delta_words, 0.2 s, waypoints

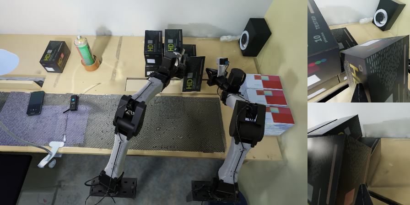R 281 799 651, -46 23 86, 88 23 42, 0. L 146 779 664, 58 45 68, 80 -20 -56, 0. Camera 950, -1 87 49, 100 1 0

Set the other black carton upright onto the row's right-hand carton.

R up 2 away 1 ccw 1 L down 5 away 2 tipaway 0
